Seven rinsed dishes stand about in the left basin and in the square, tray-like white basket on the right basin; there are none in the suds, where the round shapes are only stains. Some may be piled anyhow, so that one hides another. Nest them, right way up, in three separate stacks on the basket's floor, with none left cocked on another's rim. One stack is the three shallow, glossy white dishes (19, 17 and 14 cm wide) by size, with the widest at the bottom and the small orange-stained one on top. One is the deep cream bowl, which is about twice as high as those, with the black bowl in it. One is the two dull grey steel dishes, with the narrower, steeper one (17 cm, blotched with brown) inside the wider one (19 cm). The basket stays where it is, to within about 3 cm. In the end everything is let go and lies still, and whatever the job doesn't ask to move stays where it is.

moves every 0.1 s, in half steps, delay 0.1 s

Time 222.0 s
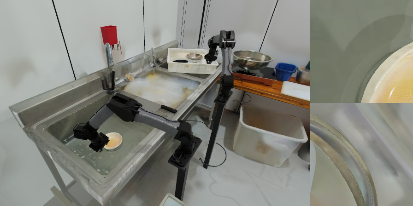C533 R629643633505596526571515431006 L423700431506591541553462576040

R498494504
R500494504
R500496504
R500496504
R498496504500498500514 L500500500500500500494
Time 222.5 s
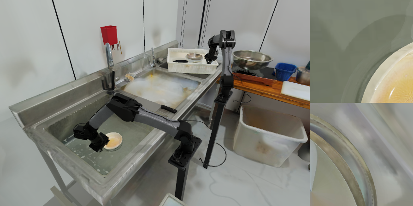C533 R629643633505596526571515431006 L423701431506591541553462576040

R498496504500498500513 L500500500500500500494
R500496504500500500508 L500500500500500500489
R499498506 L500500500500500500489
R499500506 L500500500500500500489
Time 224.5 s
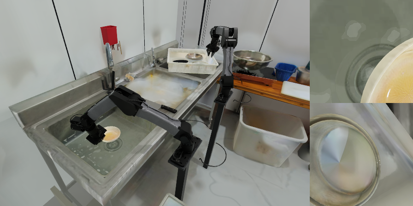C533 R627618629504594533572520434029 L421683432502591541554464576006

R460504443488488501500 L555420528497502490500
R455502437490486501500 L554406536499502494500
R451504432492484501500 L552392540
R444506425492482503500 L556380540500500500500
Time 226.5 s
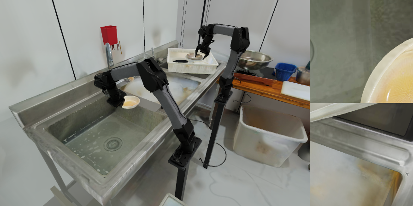C533 R588610582483594530592526470061 L453642461512591539558462572006

R455524453496486502500 L557412534501498506500
R455524455496486502500 L558414537501498506500
R451526452498486502500 L558418537501498506500
R440530439498482502500 L566418544501498506500
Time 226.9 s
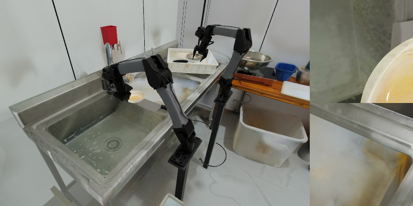C533 R580610572479594527594527480061 L462637469514591538559462571006

R451524454498486502500 L556422538501498508500
R452522460500490502500 L558422541503498508500
R448522458500490502500 L558426541503496510500
R440524445500486502500 L563428545503496510500
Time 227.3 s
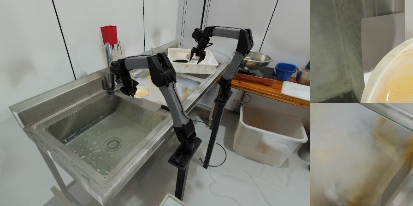C533 R572611562474594524595529489061 L471633477515592537561462570006

R452522460502490500500 L556430538503496508500
R456522463502492500500 L554432540505496509500
R452524460504492498500 L554436542505494511500
R445526452504490498500 L561440547505496511500
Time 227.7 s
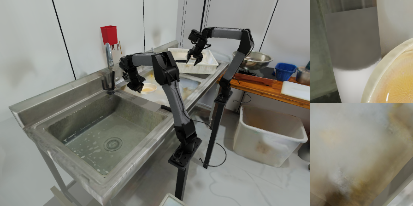C533 R564611552470593520595532497061 L480631485516592536562462569006

R454526465504492498500 L554442540505496511500
R455528469504496498500 L553442544507496511500
R451532466504496496500 L549448546507494511500
R443534455504494496500 L554452554507494511500
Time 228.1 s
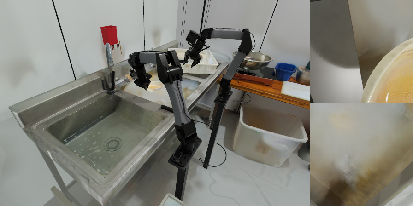C533 R558610543465592518594534505061 L491630492517593534563463568006

R449536470505496494500 L545456547507496509500
R454536481505500494500 L547464551507496509500
R454534483504500496500 L546476553503494506500
R450530476506498497500 L552486560501494506500
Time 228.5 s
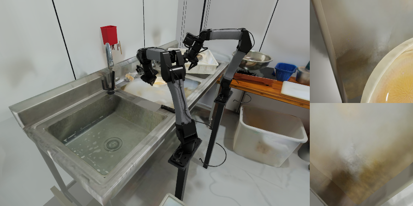C533 R552613535465592515594534509061 L500626500516592536565463566006

R454528483506498497500 L545490549501494506500
R460530494506502499500 L549492546501494506500
R463530504506504499500 L547492547501494506500
R465532504508504499500 L546490555503494506500
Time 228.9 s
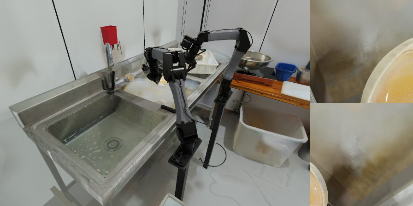C533 R549614531465592514593534510061 L509627508516592535565463566006

R471534505506504497500 L539490545503494506500
R477532506506502497500 L534498534501494506500
R483530510507502495500 L523500527501494506500
R485532510507502495500 L517502528503494506500
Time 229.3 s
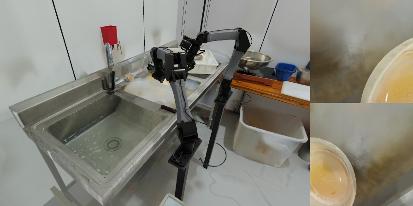C533 R547615530463592515593535510061 L516630514517592535566463566006

R487532511507502495500 L517500526505494507500
R487532511507502493500 L513496526505494509500
R487532509507502493500 L507492525509496509500
R489534509507502493500 L501494524509496509500
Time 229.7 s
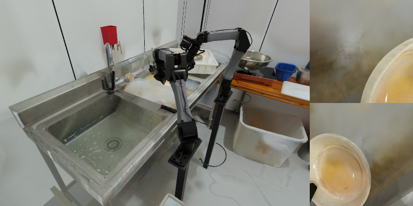C533 R546614530463592515593536510061 L520633516517593532565465567006

R489534509507502493500 L498496522509496509500
R489534511507502493500 L498502518509496509500
R489532511507500493500 L500508516507496507500
R489534509505500492500 L501508512505496507500
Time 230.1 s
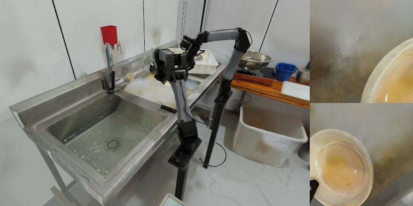C533 R546614530463592515593536510061 L519634517516593534566464566006

R489534509505500492500 L501500510505496507500
R489534509505500492500 L499496510505496507500
R489534509505500492500 L499498508505496507500
R489534509505500492500 L501498508503496506500
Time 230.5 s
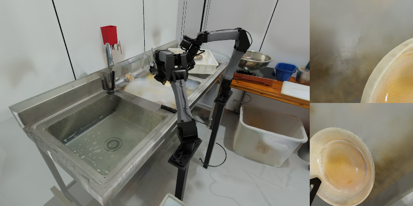C533 R546615530463592515593536510061 L519635518516592535565464566006

R491530509505500492500 L501498506503496506500
R495520506505500494500 L501494506503496506500
R498508504 L499494506503498506500
L499494506503498508500
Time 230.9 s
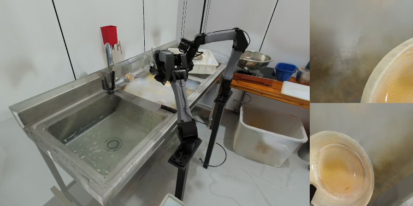C533 R545618531466592517594533509061 L520635518516592535565464567006

R502504502 L499494506505498509500
R502504500 L499494506503498506500
R502504500 L499494506503498506500
R502504500 L499494506505498507500
R502504500 L499492506505498507500
R502504500 L501492506505498507500
R502504500 L501492506505498507500
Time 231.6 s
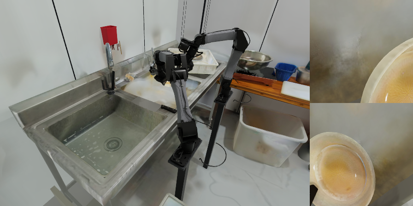C533 R545618531465592517594533509061 L519636518516592535565464567006

R502504500 L499492506505498507500
L499492506505498507500
L499490506505498507500
L501490508505498507500
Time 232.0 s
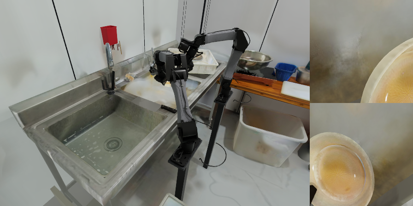C533 R545619531466592517594533510061 L519636518516592535565464567006

L499490506505498507500
R494522499496500500500 L500494504504498504500
R490544501492500501500 L500496502502500502500
R486560500490500501500 L500496502
R482556500488498503500 L500496502
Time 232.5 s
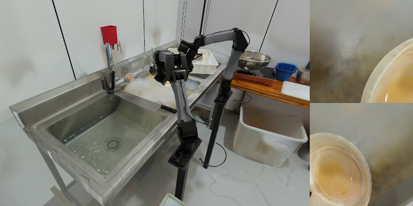C533 R545625531468593517595531510061 L519636518516593534565464567006

R478542500485498506500 L502492502
R480530502487500509500 L502490504
R482518498489500509500 L502490504
R486514496489498507500 L502490504
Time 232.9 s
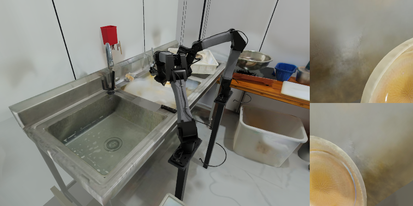C533 R544631532468593514595532509061 L520637518516593534565464567006

R488514497491498505500 L502488504
R490516499492500503500 L502488504
R492520499492500501500 L502488504
R492516499494500503500 L502486504
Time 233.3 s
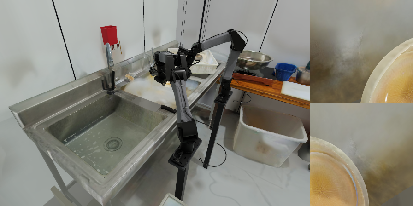C533 R543634532467593513594533509061 L520637518516593534565464567006

R494514499494500503500 L502488504
R494512499494500503500 L502488504
R494508499494500503494 L502488504
R496506500494500501494 L502486504
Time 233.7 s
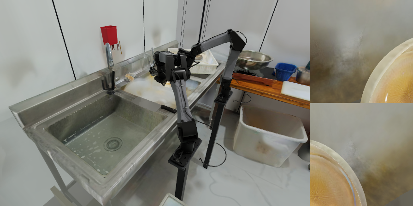C533 R542636532466593513594533509059 L520637518516593534565464567006

R496502498492500501489 L502488504
R498502498492500501489 L500488504
R498500498492500501489 L500488504
R498500500494500501489 L500488504
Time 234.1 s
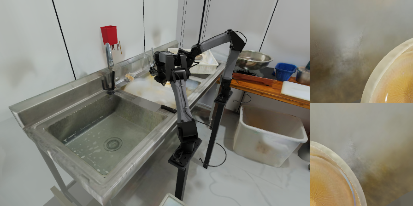C533 R542636531466593513594533509043 L520637518516593534565464567006

R498500500494500501489 L500488504
R498500500494500501489 L500488502
R498500498494500501489 L500488502
R498500498492500501489 L500488502
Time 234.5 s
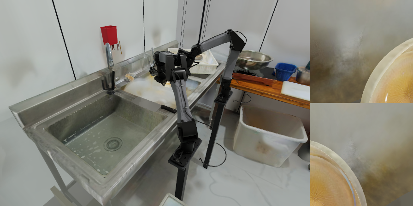C533 R542636532466593513594533509026 L520637518516593534565464567006

R498500498494500501489 L500488502
R498500498494500501489 L500488502
R498500498496500502490 L500488502
R498500498496500502493 L500488502
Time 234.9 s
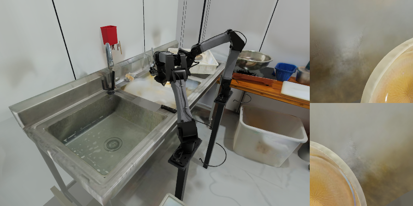C533 R542636532466593513594533508009 L519637518516593534565464567006

R498500500496500502495 L500490502
R496498498496500502495 L502490502
R496498498496500502495 L502490502
R496498500496500502495 L500490502
